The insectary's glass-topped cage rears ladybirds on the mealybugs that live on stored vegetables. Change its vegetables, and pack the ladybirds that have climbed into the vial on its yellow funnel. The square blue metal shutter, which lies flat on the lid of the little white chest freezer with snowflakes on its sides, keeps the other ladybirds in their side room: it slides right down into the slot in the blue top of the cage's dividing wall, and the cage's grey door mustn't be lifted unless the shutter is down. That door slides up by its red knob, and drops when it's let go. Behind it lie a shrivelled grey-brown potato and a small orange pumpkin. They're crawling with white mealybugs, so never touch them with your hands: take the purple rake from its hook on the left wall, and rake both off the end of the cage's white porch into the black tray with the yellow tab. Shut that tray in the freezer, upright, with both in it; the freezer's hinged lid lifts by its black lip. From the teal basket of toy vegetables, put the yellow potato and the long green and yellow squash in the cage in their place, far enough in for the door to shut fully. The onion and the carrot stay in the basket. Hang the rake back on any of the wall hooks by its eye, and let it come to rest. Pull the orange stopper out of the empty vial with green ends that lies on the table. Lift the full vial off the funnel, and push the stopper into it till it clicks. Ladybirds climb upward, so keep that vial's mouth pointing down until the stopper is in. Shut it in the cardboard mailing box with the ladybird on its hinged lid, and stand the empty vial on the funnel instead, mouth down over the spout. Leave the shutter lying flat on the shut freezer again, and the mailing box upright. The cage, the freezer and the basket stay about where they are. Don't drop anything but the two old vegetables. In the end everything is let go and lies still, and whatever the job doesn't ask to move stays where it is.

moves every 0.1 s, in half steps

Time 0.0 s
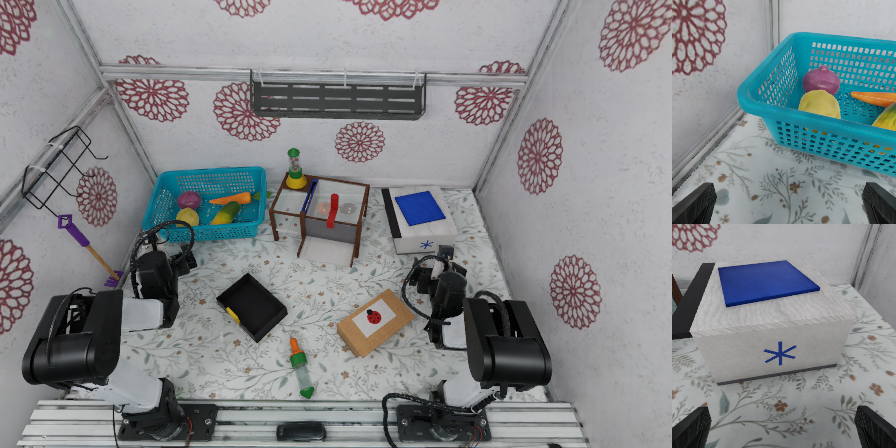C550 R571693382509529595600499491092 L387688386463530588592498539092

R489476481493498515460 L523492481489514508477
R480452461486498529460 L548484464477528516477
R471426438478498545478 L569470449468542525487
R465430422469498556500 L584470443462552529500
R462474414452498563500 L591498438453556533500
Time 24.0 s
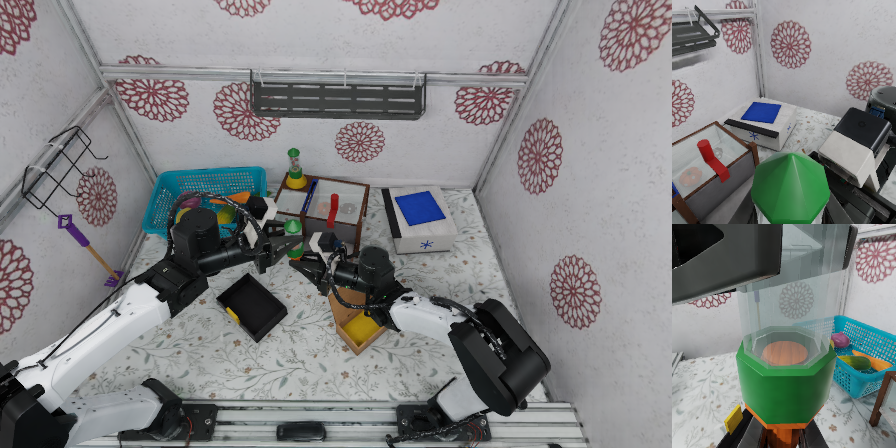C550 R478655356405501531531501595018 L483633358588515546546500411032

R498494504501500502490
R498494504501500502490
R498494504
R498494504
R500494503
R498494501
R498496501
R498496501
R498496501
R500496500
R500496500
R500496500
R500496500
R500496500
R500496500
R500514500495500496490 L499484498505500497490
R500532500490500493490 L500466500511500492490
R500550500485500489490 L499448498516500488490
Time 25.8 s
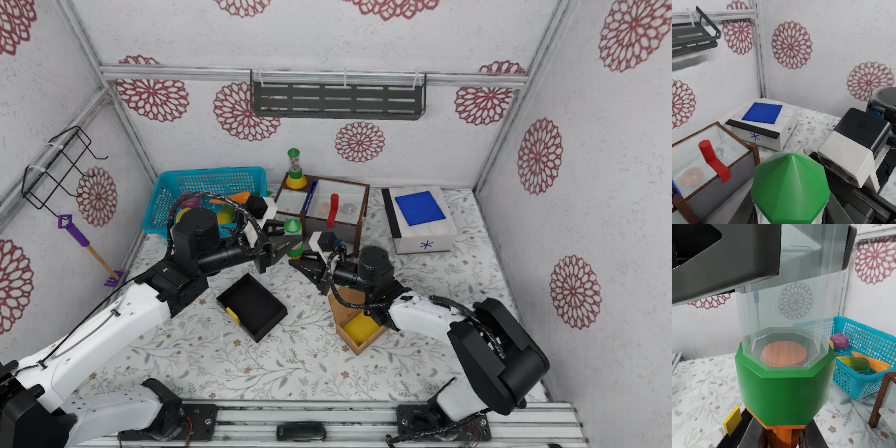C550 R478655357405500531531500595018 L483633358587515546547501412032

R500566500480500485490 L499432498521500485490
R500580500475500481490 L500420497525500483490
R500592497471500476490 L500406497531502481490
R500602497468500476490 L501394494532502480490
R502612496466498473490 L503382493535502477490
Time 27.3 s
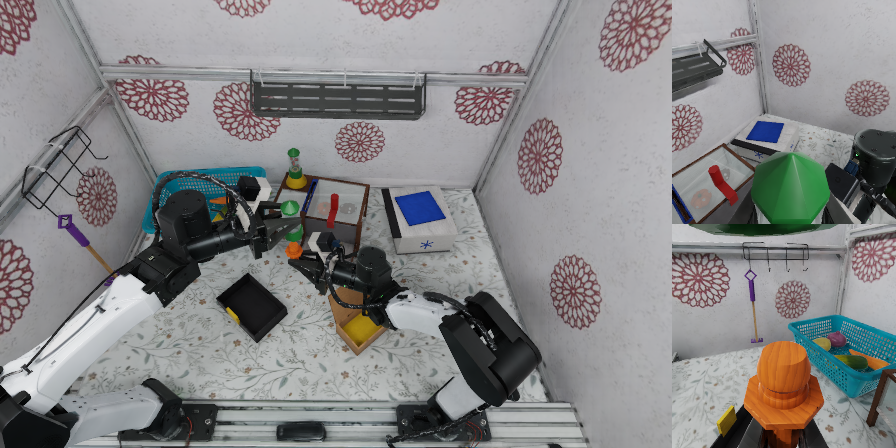C550 R477656358405500532532500595018 L483619358588511546546503411032

R505512487 L498520501487498506490
R505518487 L498516501491498504490
R504522488 L498514501492498503490
R505524489495498496490 L498512501495498503490
R504524488495498496490 L498510501
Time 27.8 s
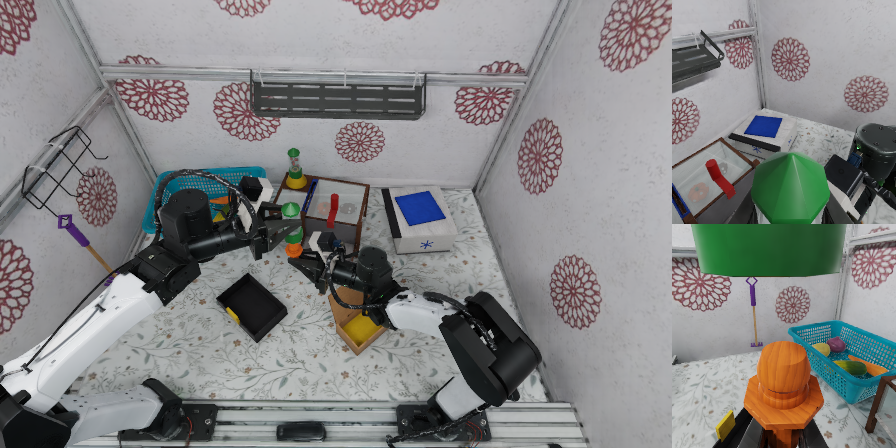C550 R477655358405498532532499595018 L484620358588513546546502411032

R505526489495498496490 L498510501
R505526489494498495490 L498508501
R505528489494498495490 L498508501
R505528489494498495490 L498508501
R505528489494498495490 L498508501
R505528489494498495490 L500508503
R505528489494498495490 L498508501
R505528489494498495490 L498506501
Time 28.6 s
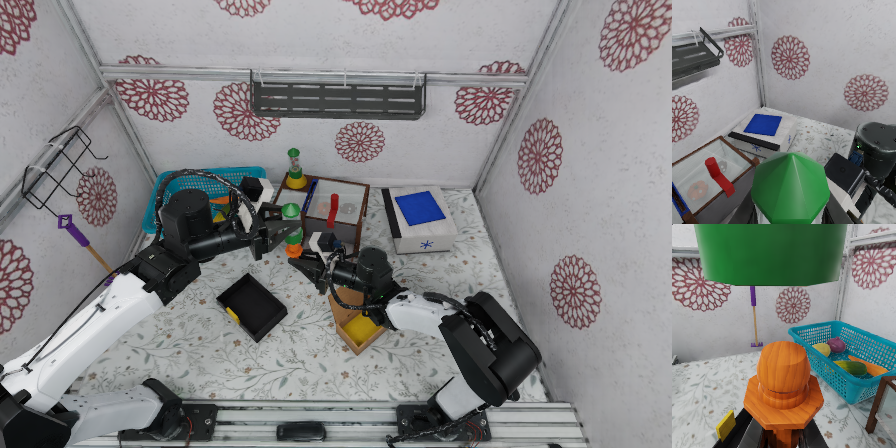C550 R477656358405498532532499595018 L484621358588514546546501411032

R505524489494498495490 L498504501
R501516492 L498504501
R501508494 L498504501
R501506494 L498504501
R501506494 L498504501
R502506496 L498504501
R501506494 L498504501
R501506494
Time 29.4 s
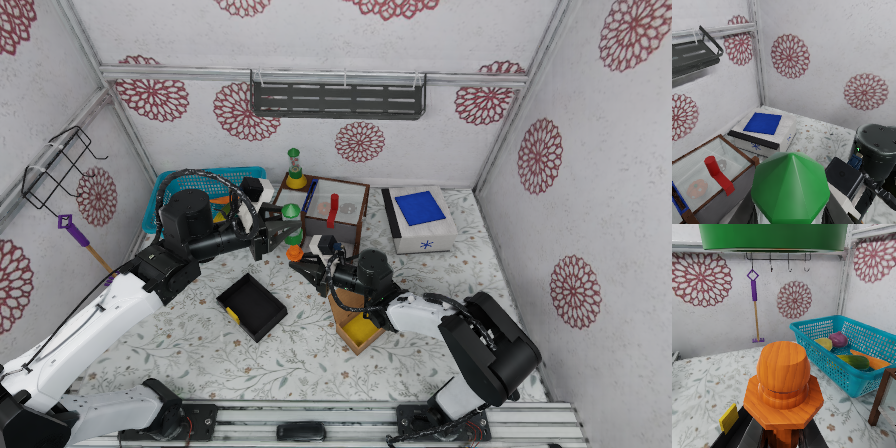C550 R478658357405499532532500595018 L484621358588515546546501411032

R502506496
R502506496
R500504497
R500506497
R500506497
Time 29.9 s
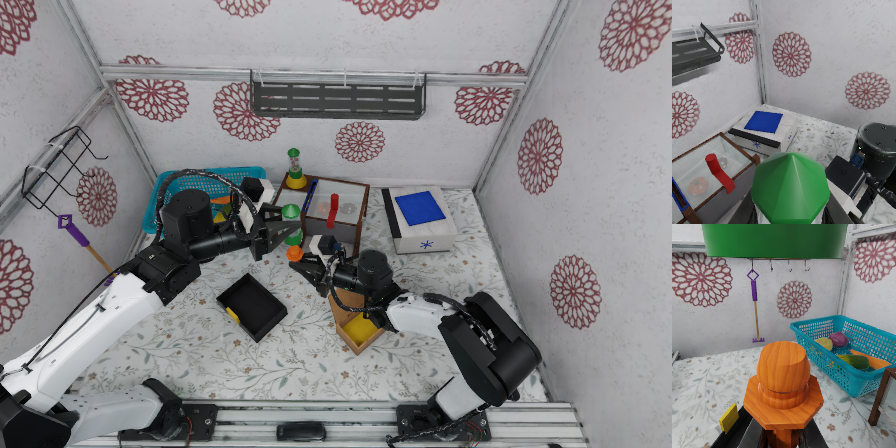C550 R478658357405500531531500595018 L483622358587515546547501412032

R500504497
R500504497 L477510516
R500504497 L454524532502496499490
R500506497 L426544555502494499490
R500506497 L408564567500492500490
R500504497 L418580570500494500490
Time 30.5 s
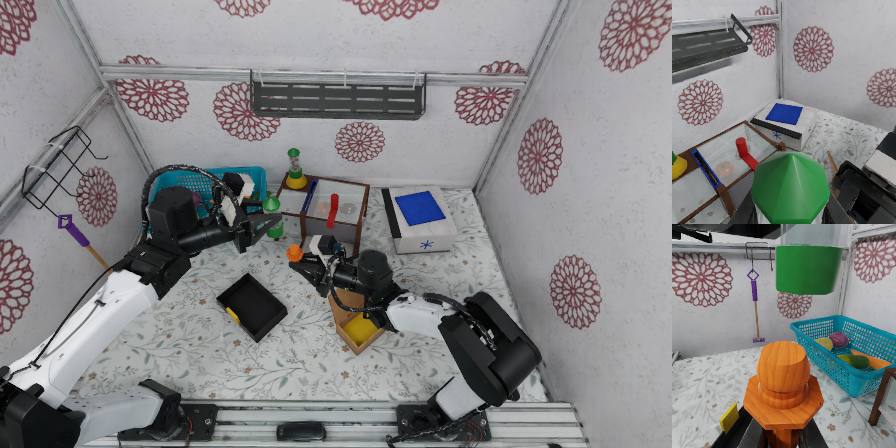C550 R478658357405500531531500595018 L470627368583516553554500416032

R500504497 L434588573503496498490
R500504497 L463604573503496498490
R500504497 L480610575506492498490
R500504497 L510606569509490499490
R500504497 L526602565512486496490
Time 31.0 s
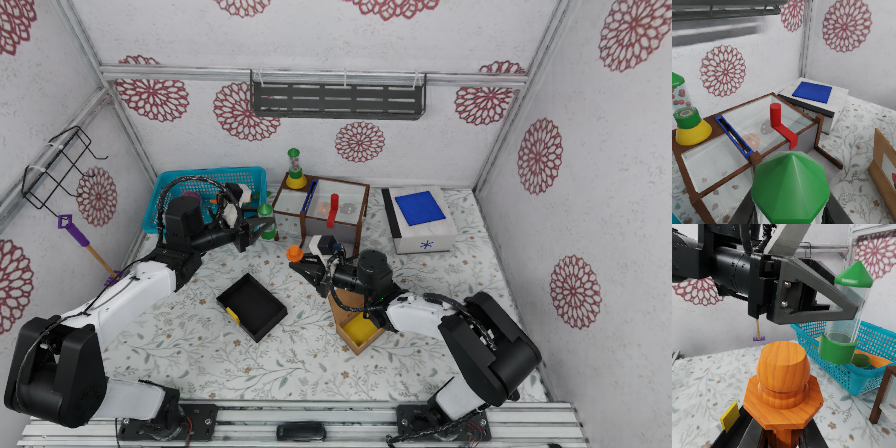C550 R478658357405500531531501595018 L464651384579519559560497420032

L547596560514484495490
L563592551514482495490
L576574545514482492490
L579558540516480491490
L575546533515480490490
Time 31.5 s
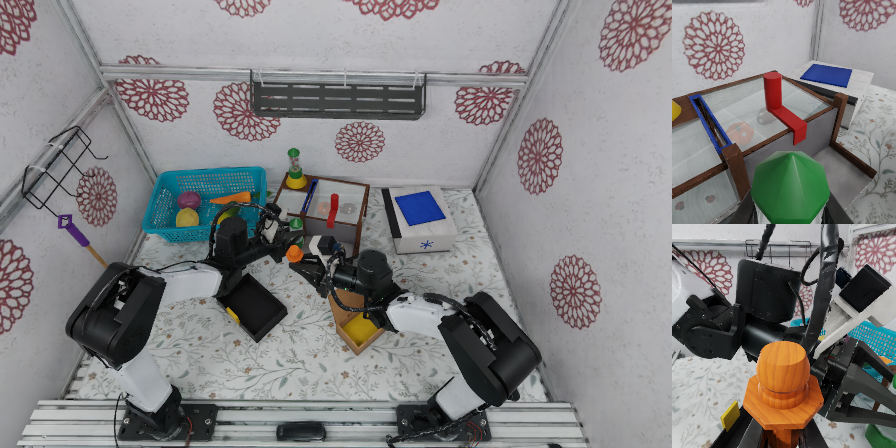C550 R478658357405501531531501595018 L481673391575520563565499424032

L568534530515480490490
L546522531515482490490
L528518526515484490490
R502496499 L507522520510488490490
R502496499 L498528511507492493490
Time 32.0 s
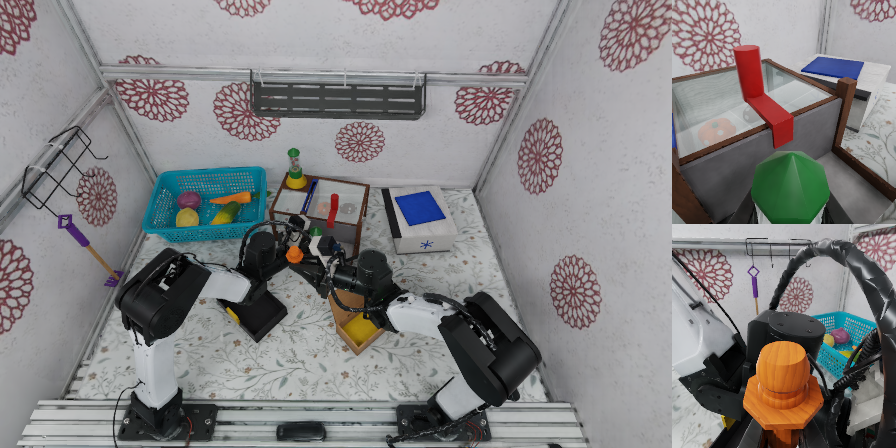C550 R478659357405501531531501595018 L491684394571517568569501428032

R502496499 L492526506505494494490
R502496499 L491524501505496494490
R500496500 L492516499504498495532
R500496500 L490516497500498497532
R500496500 L489516495499498498523
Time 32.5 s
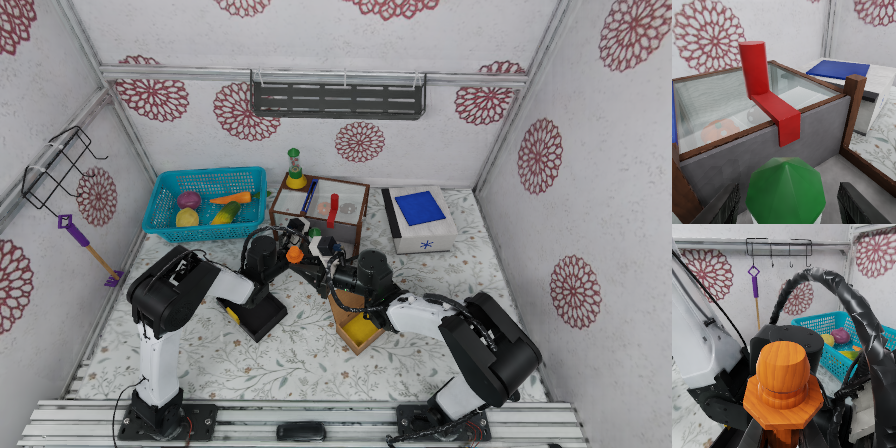C550 R478659357405501531531501595018 L491685396570512570570502429062

R500496500 L491520494
L491522494
L490524493
L469514478494500502500
L452502460494500502500
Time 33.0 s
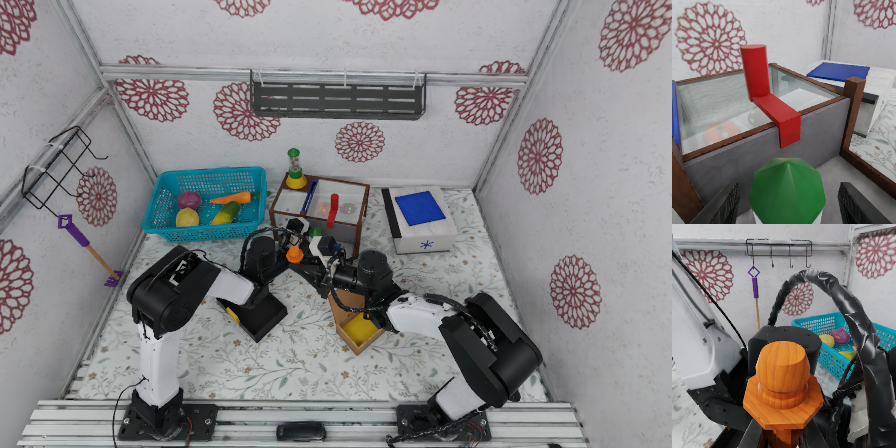C550 R478659357405501531531501595018 L490686394570513570570502429062

L435482450493498500500
L423450457
L418420502500492497507
L419416538499488498507
L422426567496484501500
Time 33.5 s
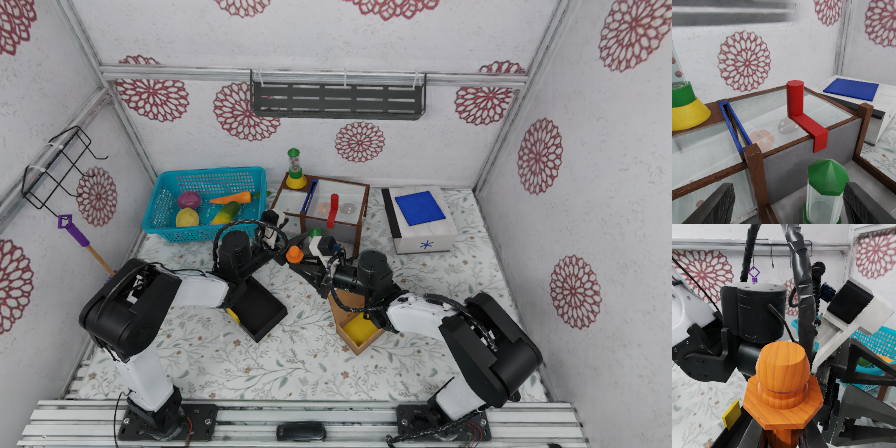C550 R478659357405501531531501595018 L476670395565508575575503434069

L428432578493484500500
L432446584491480501500
L436458589488476501500
L450470589488472501500
L459490595487468499500
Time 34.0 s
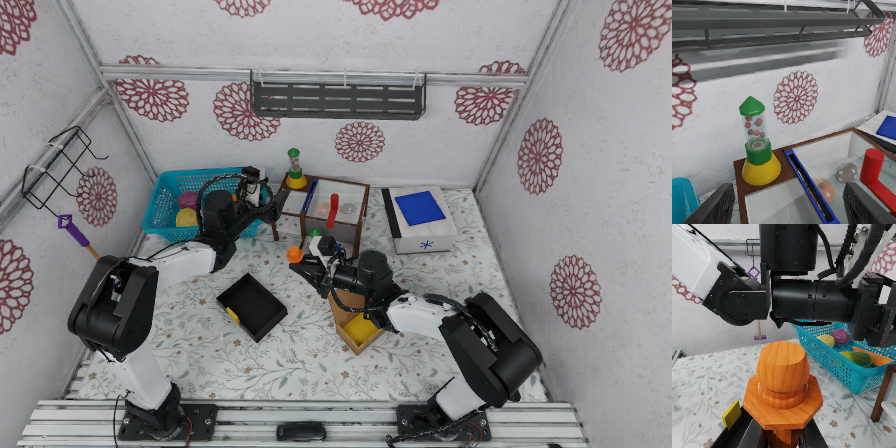C550 R478659357405501531531501595018 L465650414553502584584504447069

L481532584484466499500
L495558577484466499500
L500568556484470499500
L506556540487476499500
L499538523492484499500
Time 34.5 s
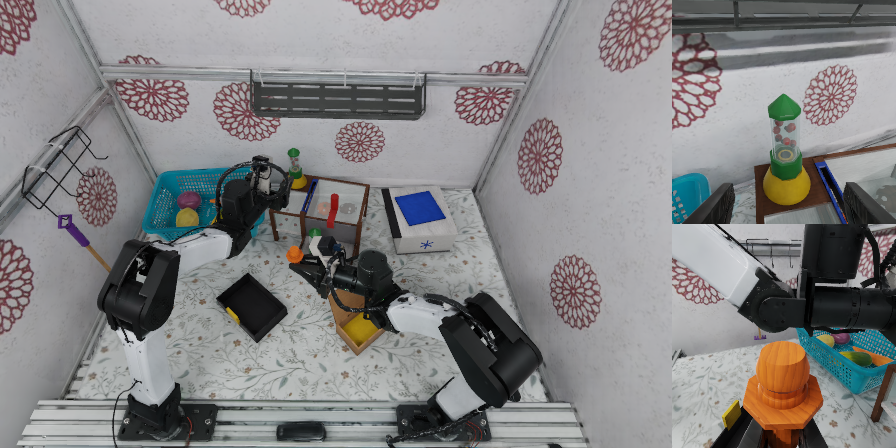C550 R478659357405501531531501595018 L466655426539506592592502461069

L492522513494488499500
L490520507494494499500
L492520506494496499500
L495520503494498499500
L495520503494498499500
L495522503494498499500
L497522502494498499500
L497522502494498499500
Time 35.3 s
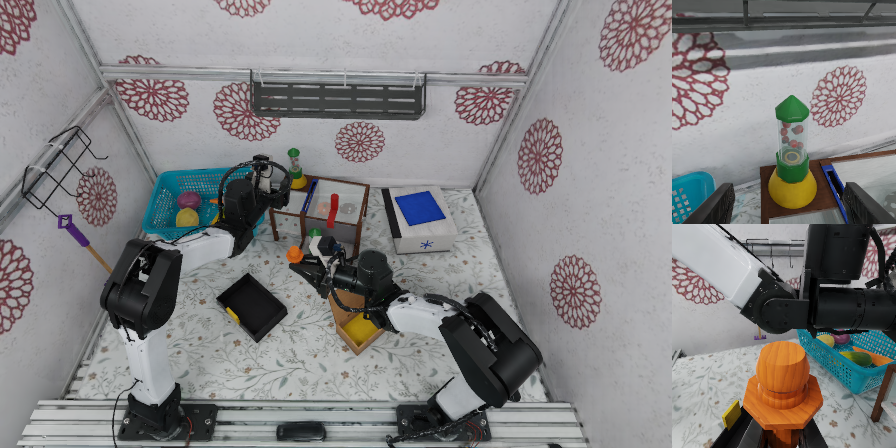C550 R478659357405501531531501595018 L465655427535506593594502465069

L497522502494500499500
L497522502494500499500
L497522502494500499500
L497522502494500499500
L512530528492494499500
L525536553492488499500
L526536550490488500500
L527542552490486500500
